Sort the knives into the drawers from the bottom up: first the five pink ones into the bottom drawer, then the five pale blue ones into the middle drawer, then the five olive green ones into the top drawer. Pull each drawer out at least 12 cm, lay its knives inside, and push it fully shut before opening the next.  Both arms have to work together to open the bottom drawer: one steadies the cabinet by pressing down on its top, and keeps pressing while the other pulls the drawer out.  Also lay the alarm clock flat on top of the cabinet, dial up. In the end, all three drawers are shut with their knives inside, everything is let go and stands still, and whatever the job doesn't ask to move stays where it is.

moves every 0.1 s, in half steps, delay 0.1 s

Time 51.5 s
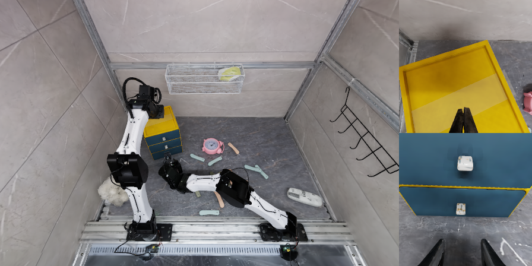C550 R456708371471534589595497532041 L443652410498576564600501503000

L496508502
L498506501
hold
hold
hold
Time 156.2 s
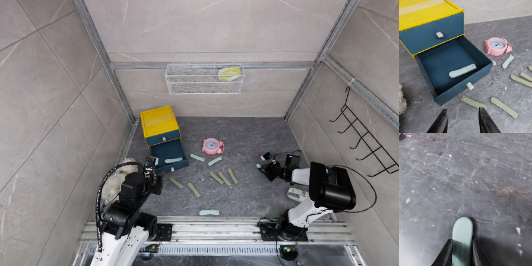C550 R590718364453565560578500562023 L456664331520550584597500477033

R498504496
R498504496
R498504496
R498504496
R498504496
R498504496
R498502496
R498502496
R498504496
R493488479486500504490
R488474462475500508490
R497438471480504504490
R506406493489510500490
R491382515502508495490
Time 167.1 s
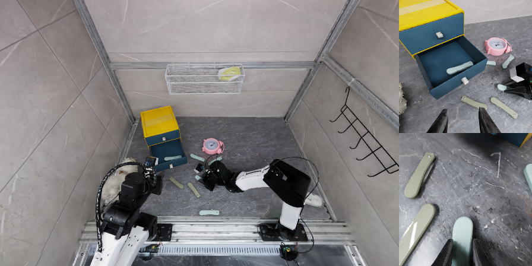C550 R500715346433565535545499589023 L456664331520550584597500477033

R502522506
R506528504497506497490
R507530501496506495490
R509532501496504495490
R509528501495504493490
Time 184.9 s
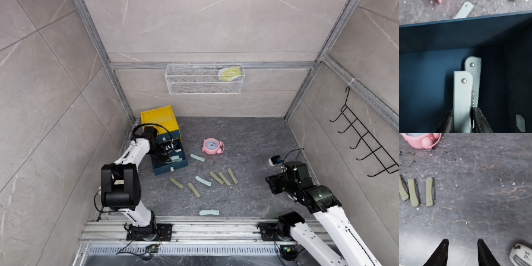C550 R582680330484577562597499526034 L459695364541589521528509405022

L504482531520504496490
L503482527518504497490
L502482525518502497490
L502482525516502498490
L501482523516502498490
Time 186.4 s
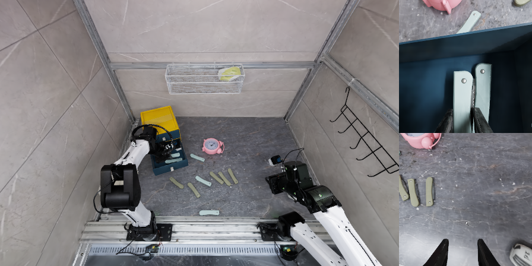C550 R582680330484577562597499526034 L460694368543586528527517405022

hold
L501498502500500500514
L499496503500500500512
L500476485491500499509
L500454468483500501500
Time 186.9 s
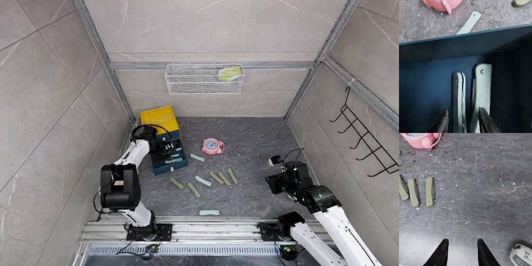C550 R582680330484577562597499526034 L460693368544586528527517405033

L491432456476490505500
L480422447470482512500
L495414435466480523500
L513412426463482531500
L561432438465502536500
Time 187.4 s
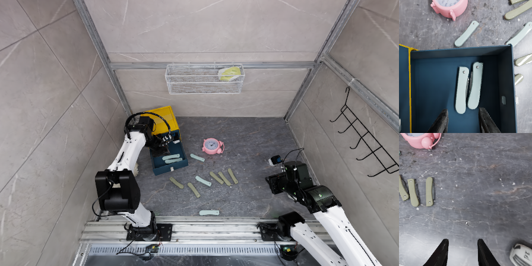C550 R582680330484577562597499526034 L460673365537590524532512406033

L595452457467520540500
L625512494468538543500
L640568524470550547500
L634620553478556546500
L625638572493562540500
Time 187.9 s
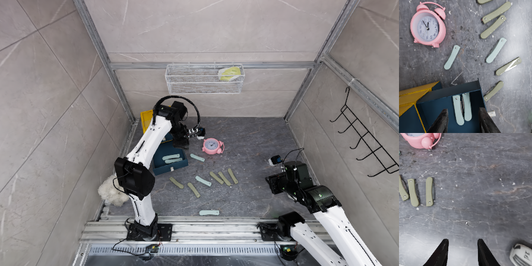C550 R582680330484577562597499526034 L491670367524597506500506400033

L581648581504560531507
L549652586510558524507
L500644563504546520506
L474632541499536518500
L461604521495524515500
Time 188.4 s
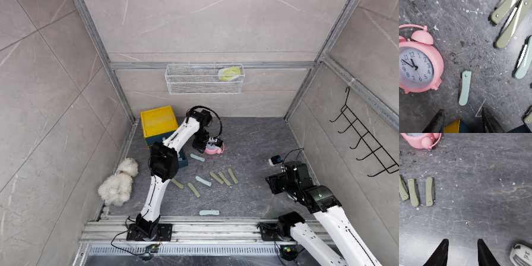C550 R582680330484577562597499526034 L503695379515599500467505406042

L457586507491516515500
L471564503493510514500
L483554496495508513500
L485548491493506514500
L486544488493504514500
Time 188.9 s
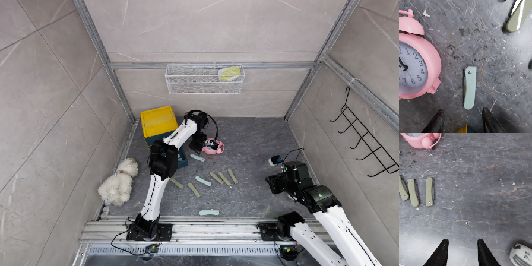C550 R582680330484577562597499526034 L500701381514599499463505407042

L486540488492504512500
L486540488492502512500
L489536489492502512500
L492528492495502509500
L494514496
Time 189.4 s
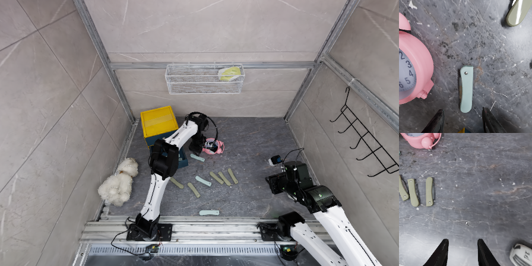C550 R582680330484577562597499526034 L498706381509600496462500408042

L497500497
L500494500
L502494499
L502494499
L502494499
L502494499
L502494499
L502494499
L502496499
L502494499
L506506510505502496500
L513516521510504494500
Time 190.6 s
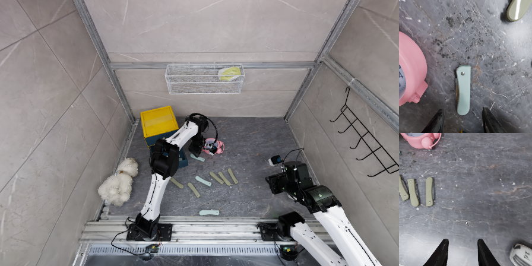C550 R582680330484577562597499526034 L497707380508600496461499408042

L511538515508504494500
L508554508505502496500
L505552502501502497500
L507542501501500497500
L508530503
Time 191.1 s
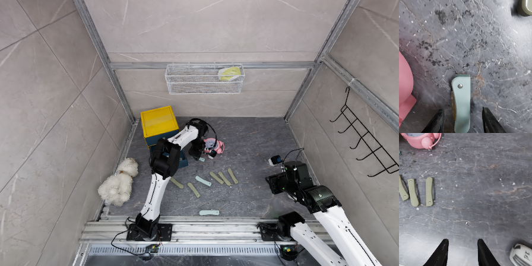C550 R582680330484577562597499526034 L497715380508600496460499408042

L506528500499500498500
L506518500
L505512502
L504510500
L506510498
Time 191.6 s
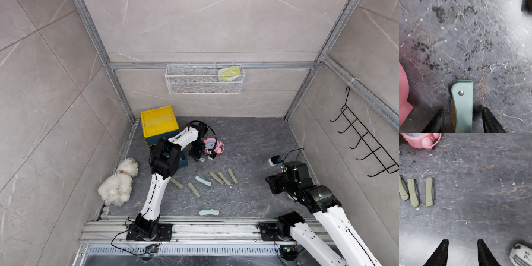C550 R582680330484577562597499526034 L497718380508600497460500408042

L504510498
L504510498
L504510498
L503510497
L503510497
L503510497
L501508497
L501504497
hold
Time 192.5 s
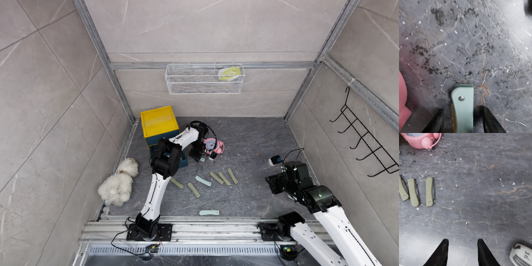C550 R582680330484577562597499526034 L498719380509600496460500408042

hold
hold
L500498500500500500468
L500500500500500500468
L500500500500500500484
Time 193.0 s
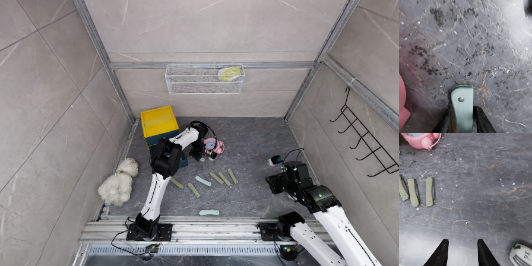C550 R582680330484577562597499526034 L498719380509600496460500408025

L500498500500500500489
L500500500500500500489
L500500500500500500489
hold
L500498500
L491468484493500505490
L483438468486500508490
L473412477489488515490
L466398492498474522490
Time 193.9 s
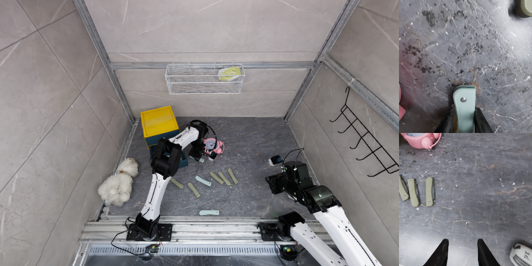C550 R582680330484577562597499526034 L497715377507599491460495408023

L495370504514468522490
L525348509527466523490
L537332489534470514490
L529340464531474507490
L467374436518470501490
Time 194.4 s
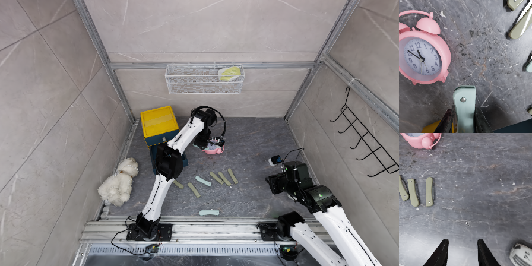C550 R582680330484577562597499526034 L506688379502600508473509404023

L424370436517464493490
L377374449521456483490
L361382467526450474490
L352436503527440467490
L359478535530436464490
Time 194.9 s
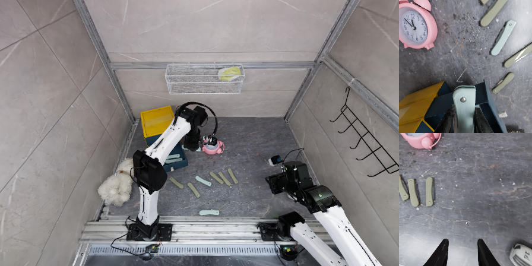C550 R582680330484577562597499526034 L484670365506599514498514401023

L383542557526442470490
L407580569524450475490
L450588553519468483490
L480578534515482489490
L499540524517492493490
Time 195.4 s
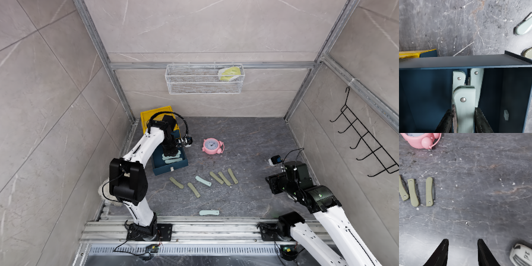C550 R582680330484577562597499526034 L464690367510598516529512405023

L501520519513494495490
L501496519514496496490
L499486520514496496490
L499482518514496496490
L497482514512496497490
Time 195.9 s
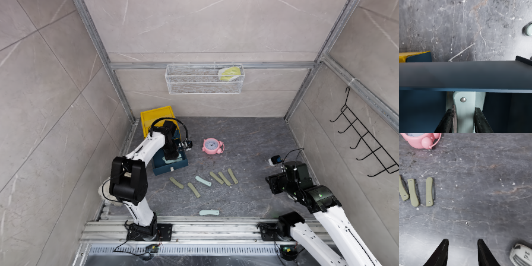C550 R582680330484577562597499526034 L465694368511598517530513405023

L498482512510496498490
L498480512510496498490
L498482510510496498490
L499484507508496499490
L500490504
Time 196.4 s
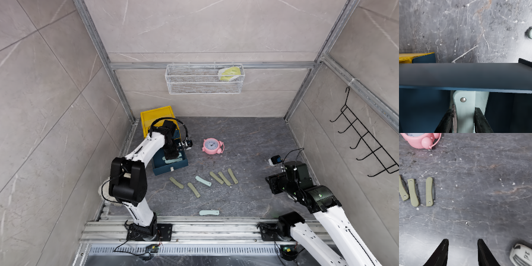C550 R582680330484577562597499526034 L465693369512597521531517406023

hold
hold
hold
hold
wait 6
L498502501500500500514
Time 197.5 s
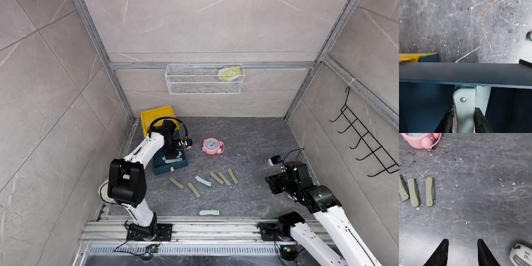C550 R582680330484577562597499526034 L465692369512597522532517407023

L498500501500500500512
L495478483490500502508
L491454463482500503500
L494414466483498505500
L497390473487496505500
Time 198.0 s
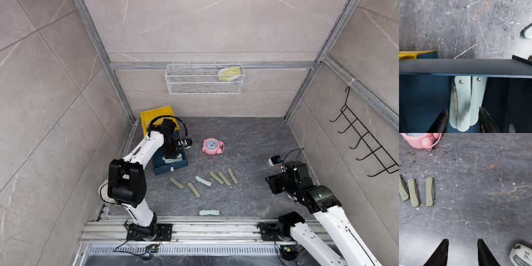C550 R582680330484577562597499526034 L464688367511597519532515406034

L540386481496510502500
L582398483499526498500
L628460460497548497500
L649510441494560496500
L654570412488572496500
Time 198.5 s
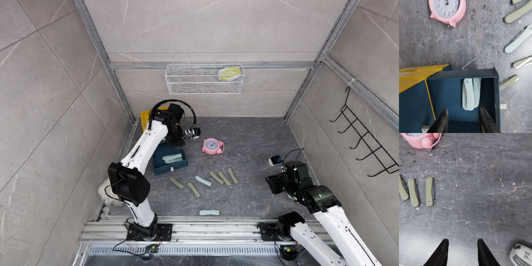C550 R582680330484577562597499526034 L478667367515596524519521404034

L660598406489582494500
L633622413487582490506
L610630426486582486506
L564632445481564491506
L533630460478550494500
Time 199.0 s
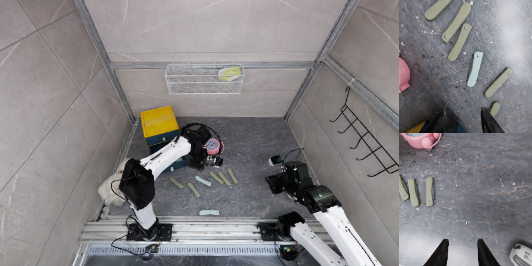C550 R582680330484577562597499526034 L503689346522598502470509405039

L516598472481534495500
L511568478484524493500
L511532489491516493500
L509516490493510494500
L507508491493508494500
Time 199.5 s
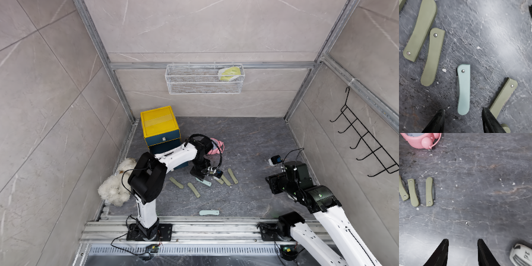C550 R582680330484577562597499526034 L505704342521597491455501411041

L504510490492506497500
L504510488492506497500
L501510487490504498500
L500510489493504499500
L499506492494502500500
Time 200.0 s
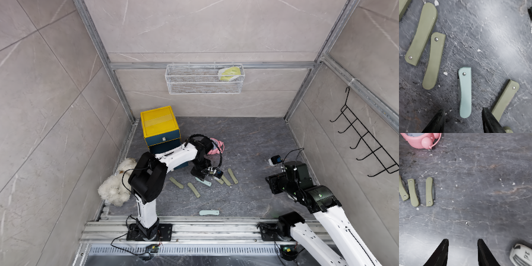C550 R582680330484577562597499526034 L506705342523597489453502412041

L498504494
hold
hold
hold
hold
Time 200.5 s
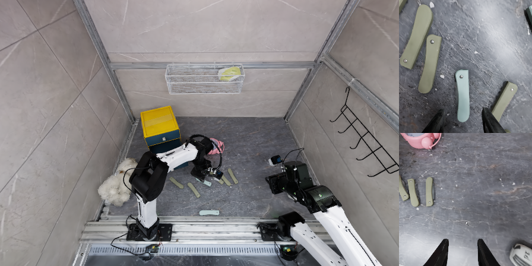C550 R582680330484577562597499526034 L506706341523596487452500412041

hold
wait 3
L508508514505498496500
L515520526510496494500
L515542520508496494500
L510564509504496498500
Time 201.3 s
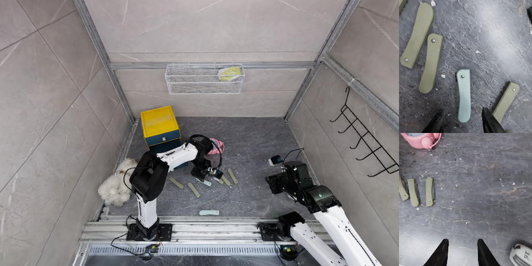C550 R582680330484577562597499526034 L506707342524596488453501412041

L506566498
L507558495500498500500
L508538499502498499500
L509524501
L509514501
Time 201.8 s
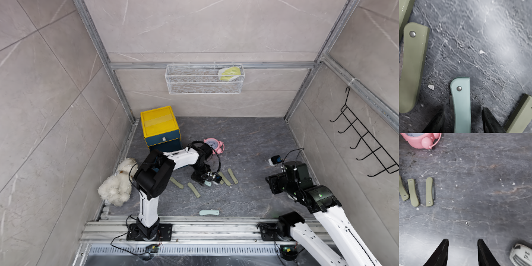C550 R582680330484577562597499526034 L506718341523596487453499412041

L506508500
L506504500
L506504500
L504504498
L504504498
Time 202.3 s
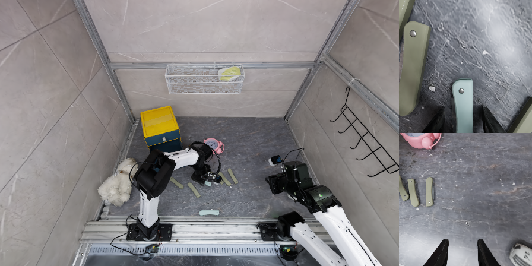C550 R582680330484577562597499526034 L506718342524596488454500411041

L504504498
L504502498
hold
hold
hold
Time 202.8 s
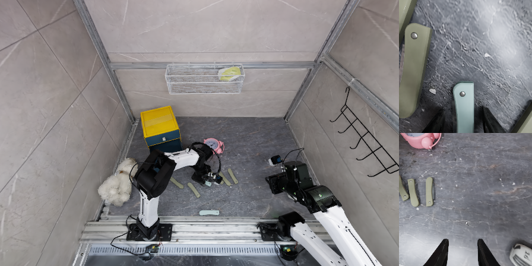C550 R582680330484577562597499526034 L507719341524596488454501411041

hold
L499500498499500503469
L500502500499500503469
L500500500499500503484
L498500501498500501489
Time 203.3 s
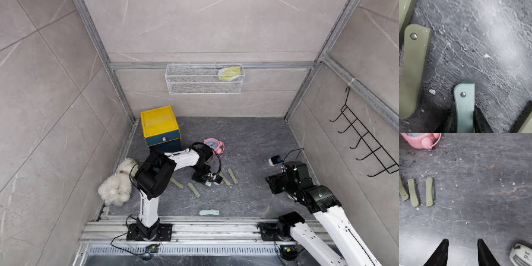C550 R582680330484577562597499526034 L507719341524596488454501411023

L498500501498500501489
L498500501498500501489
hold
hold
L488474486493500505490
L476448473488500512490
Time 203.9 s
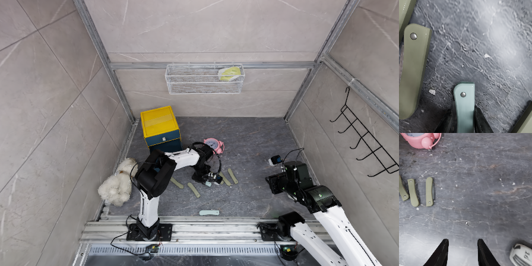C550 R582680330484577562597499526034 L506719341523596487454499411023

L470408474489492515490
L470372484493484516490
L465338489502474514490
L458320487508468514490
L448324489508464510490
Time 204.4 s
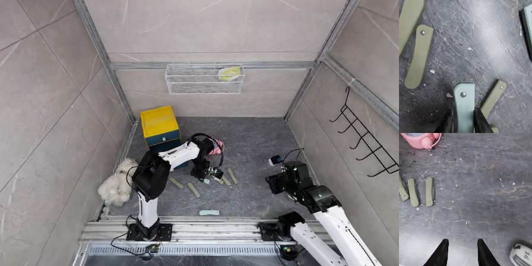C550 R582680330484577562597499526034 L503699340516597485463492407023

L440338492505464507490
L430364508501464502490
L417382525498462496490
L393406560500452489490
L379422585501444480490
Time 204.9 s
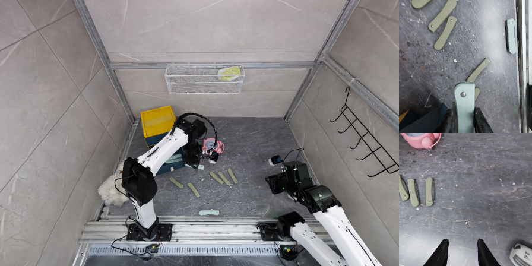C550 R582680330484577562597499526034 L493675345518598491484494402023

L376462603503440475490
L386496612504440472490
L423558586501456476490
L457596568500468478490
L486604530500484485490
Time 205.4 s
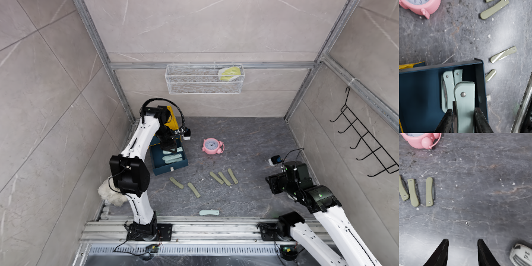C550 R582680330484577562597499526034 L466677364531595499527490404023

L505592511499492487490
L509558507504496490490
L509534505505498491490
L506512510508498492490
L506502508507498495490
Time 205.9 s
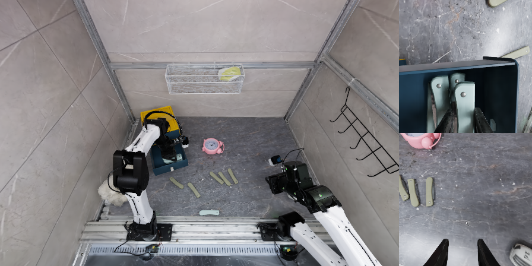C550 R582680330484577562597499526034 L466692362533594494529484406023

L504496509507498495490
L505496507507498495490
L504496505504498494490
L504496505504498494490
L503494503505498496490
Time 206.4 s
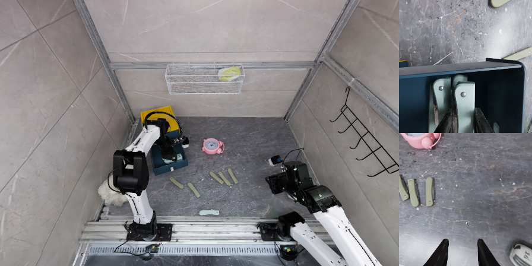C550 R582680330484577562597499526034 L467692363534594495529485405023

L501494502
L499494503
L499490503
L499490503
L500490500
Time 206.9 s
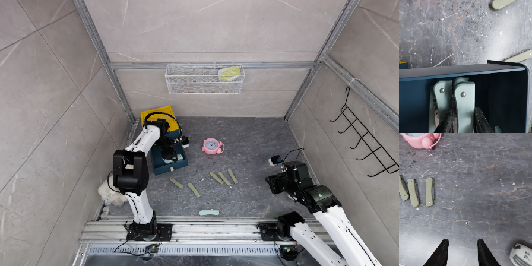C550 R582680330484577562597499526034 L467692364535594496530485406023

L500492500
L500496500
hold
hold
hold
L500500500498500501514
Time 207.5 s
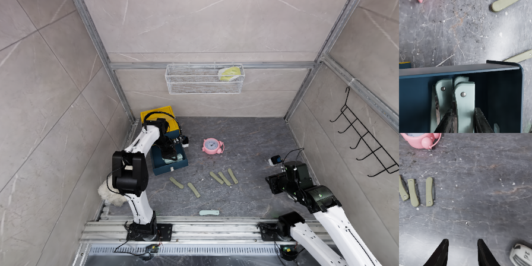C550 R582680330484577562597499526034 L467691364535594497530486405023

L500500500498500501512
L498472484492500501508
L498444468483500501500
L498406484496492502500
L500386500512486502500
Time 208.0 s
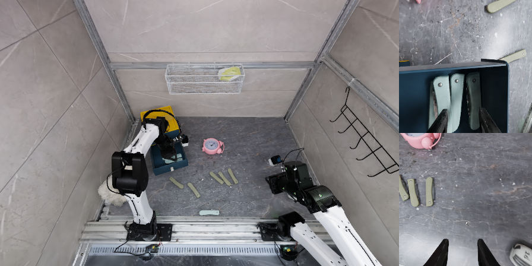C550 R582680330484577562597499526034 L467686363535594496530484406034

L514390488524484501500
L526396470534486499500
L546448427530492499500
L562502399523498499500
L576558384515506500500
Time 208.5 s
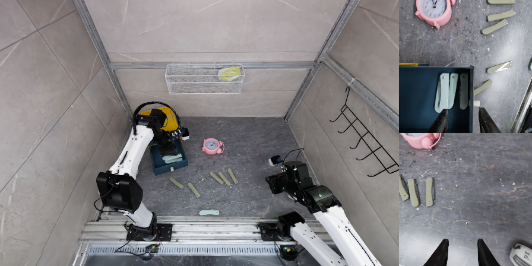C550 R582680330484577562597499526034 L472667354538592514536499407034

L584582394514512498500
L589590402514516496500
L591592406515518494500
L586594410514518492506
L580596411511516491506
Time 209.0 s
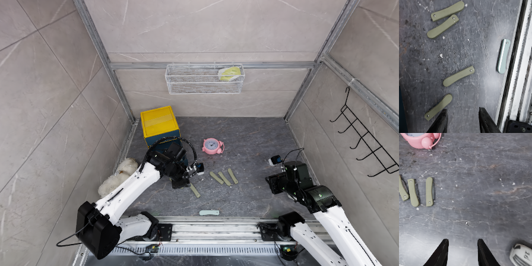C550 R582680330484577562597499526034 L490687320541591506516500401036

L559590424508514492506
L547582435505514496500
L533560458506508498500
L524542475506506500500
L520522496508502499500
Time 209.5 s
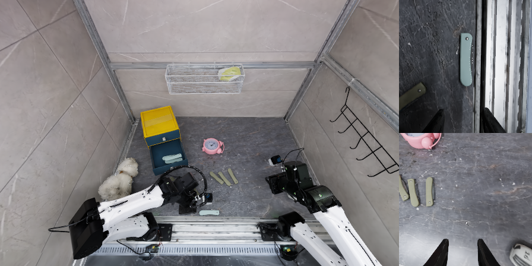C550 R582680330484577562597499526034 L496704301541591497502496400041

L515510509508498499500
L511508515508496499500
L507508512507498501500
L505510511507498501500
L505510511507500501500
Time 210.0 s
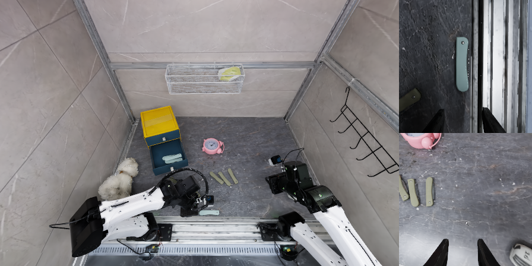C550 R582680330484577562597499526034 L498704301542591499503497400041

L504508509505500502500
L502504506
hold
hold
hold
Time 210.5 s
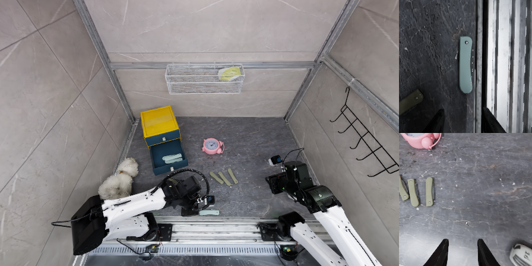C550 R582680330484577562597499526034 L498705302541591501503500400041

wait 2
L518502508505500491500
L539506516509500485500
L540532512506502489500
L532554504502500495500
L517560499500500500500
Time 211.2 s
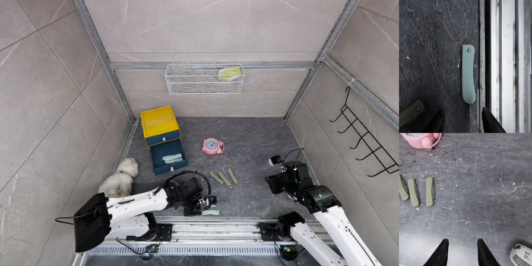C550 R582680330484577562597499526034 L501709303544590502501502400041

L511554495498500501500
L509534501500500500500
L507522501500498500500
L505510502
L504504500
